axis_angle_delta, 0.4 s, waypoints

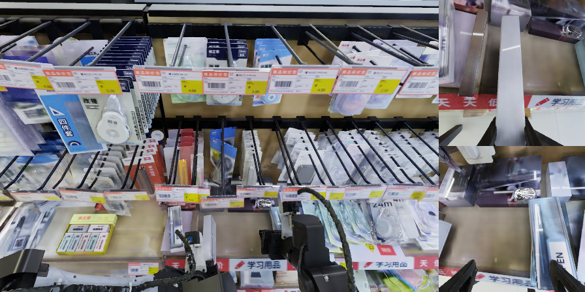R 211 -200 110, 73 14 -67, 4 -99 -16, 81. L 150 -2 79, 70 -21 -68, -3 -96 27, 25. Camera -94 -14 749, 72 -5 -69, -5 -100 1

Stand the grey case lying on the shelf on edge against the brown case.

right position: -1.9 -4.0 -0.4; rotation: -0.99 0.14 0.05 13.8; gripper: 8.2
left position: 0.6 1.2 -0.7; rotation: 0.97 -0.20 -0.11 13.6; gripper: 1.4
